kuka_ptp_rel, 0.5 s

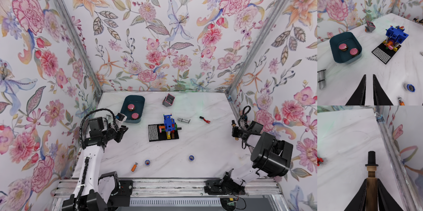R joints -34 94 36 11 -18 -18, 344 -473 50, 72 -11 -69, -16 -99 -1, 21. L joints 13 55 40 -33 41 36, 271 256 187, 65 -51 -57, -62 -78 0, 16. Camera -124 71 882, 63 -1 -77, 0 -100 1

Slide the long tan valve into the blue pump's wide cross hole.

R: PTP_REL {A1 2.01, A2 -0.67, A3 0.57, A4 1.94, A5 -2.43, A6 -3.92}
R: GRIP(0.0)
L: PTP_REL {A1 -5.06, A2 6.36, A3 9.14, A4 -2.50, A5 1.34, A6 -3.99}
L: GRIP(51.7)
